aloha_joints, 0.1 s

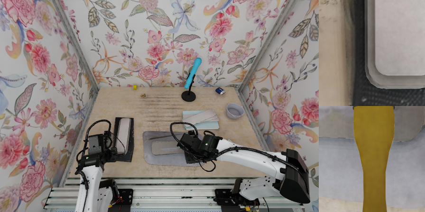R joints 60 80 59 -59 13 51, 164 -94 111, 28 2 -96, 13 -99 2, 17. L joints 13 41 29 -49 6 9, 191 328 93, 50 1 -87, 2 -100 0, 39. Camera -124 67 863, 64 1 -77, 0 -100 -1
[0.219, 0.716, 0.513, -0.857, 0.098, 0.165, 0.43, 1.053, 1.400, 1.024, -1.036, 0.234, 0.896, 0.18]

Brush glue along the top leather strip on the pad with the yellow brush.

[0.219, 0.716, 0.513, -0.857, 0.097, 0.165, 0.43, 1.167, 1.644, 1.309, -1.175, 0.146, 1.040, 0.14]
